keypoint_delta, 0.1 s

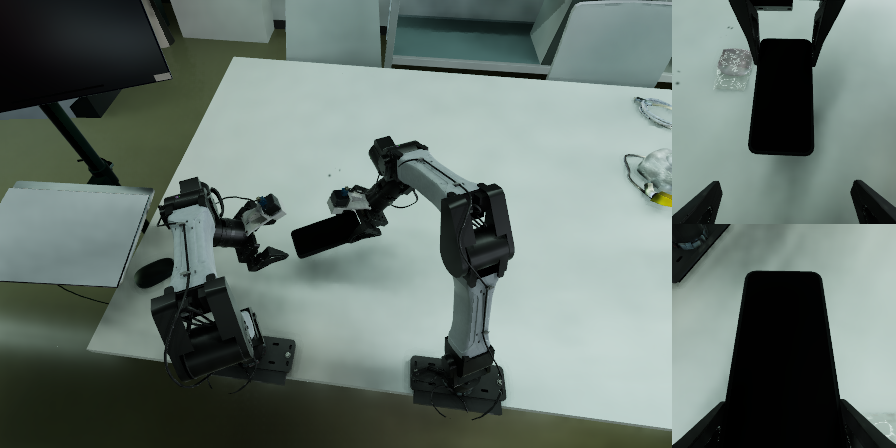R 20 730 488, -65 74 -20, -33 -3 94, 78. L -137 687 426, 70 65 29, 36 4 -93, 94. Camera 858, -1 83 56, 100 1 0

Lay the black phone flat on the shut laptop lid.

R498497494474475519497484441 L501499497504496489502504498
